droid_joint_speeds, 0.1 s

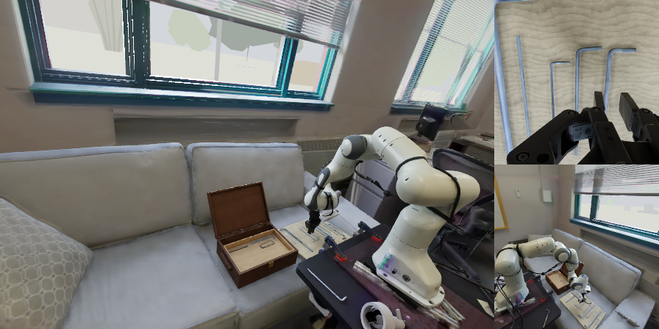R joints -18 75 -3 -96 3 167 -26, 486 -198 55, -10 1 -100, -6 100 2, 19. Camera -196 864 991, 73 -53 -43, -52 -84 16

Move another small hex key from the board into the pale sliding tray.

[0.00, -0.01, 0.00, -0.02, 0.00, 0.03, 0.00, 0.77]
